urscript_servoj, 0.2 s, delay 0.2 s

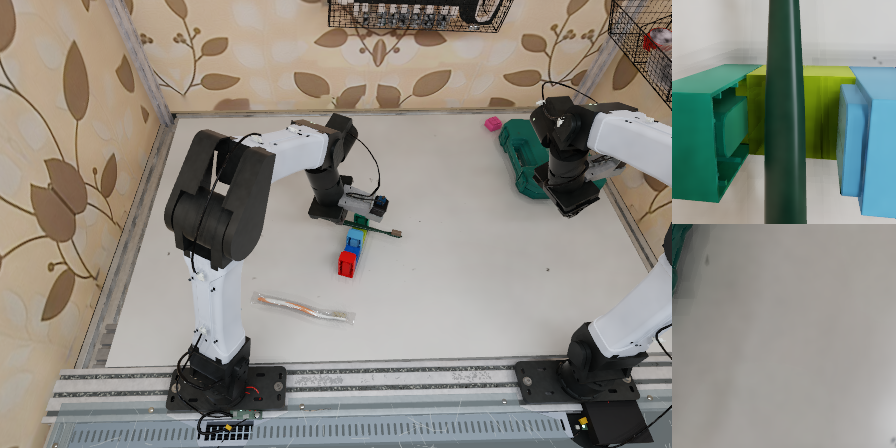R joints 5 95 72 -62 25 78, 319 -347 123, 12 -41 -90, -96 -28 0, 58. L joints -27 109 78 -49 9 80, 330 104 64, 7 -20 -98, -94 31 -13, 13. Camera -175 122 748, 58 -1 -81, -2 -100 0
servoj([0.0862, 1.6585, 1.2574, -1.0760, 0.4441, 1.3641]) # right
rq_move(97) # right
servoj([-0.4761, 1.9008, 1.3573, -0.8615, 0.1484, 1.4049]) # left
rq_move(220) # left

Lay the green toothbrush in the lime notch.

rq_move(96) # right
servoj([-0.4733, 1.9437, 1.3479, -0.8385, 0.1514, 1.4072]) # left
rq_move(255) # left
